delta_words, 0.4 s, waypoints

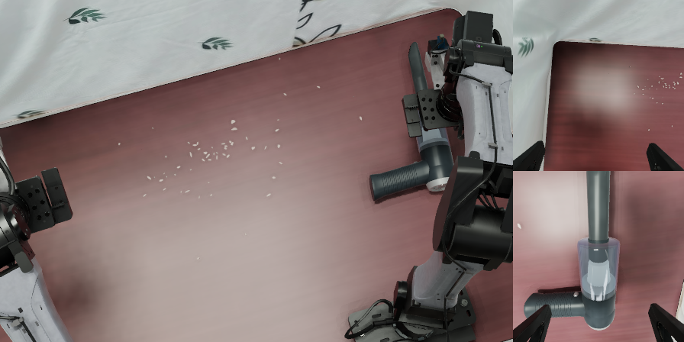R 305 1216 467, 0 100 2, 99 0 13, 95. L -314 1001 280, -13 88 45, 95 -1 31, 95. Camera 1312, 0 95 30, 100 0 0

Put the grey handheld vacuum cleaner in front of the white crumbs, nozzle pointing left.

R right 1 down 2 near 6 tipnear 2
